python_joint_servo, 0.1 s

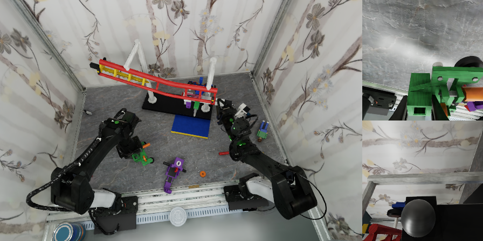R joints 16 64 23 45 3 92, 359 -215 254, 98 20 5, 4 5 -100, 19. L joints -25 82 64 -74 8 -47, 197 195 126, -9 -9 -99, 38 -92 5, 29. Camera -129 -4 961, 50 -3 -86, -10 -99 -2
right.servo_j([0.271, 1.108, 0.395, 0.793, 0.059, 1.614])
right.gripper.move(0.019)
left.servo_j([-0.428, 1.436, 1.125, -1.291, 0.144, -0.829])
left.gripper.move(0.029)

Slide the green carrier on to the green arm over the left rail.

right.servo_j([0.269, 1.115, 0.394, 0.737, 0.058, 1.615])
right.gripper.move(0.004)
left.servo_j([-0.503, 1.301, 1.055, -1.120, 0.227, -1.023])
left.gripper.move(0.015)
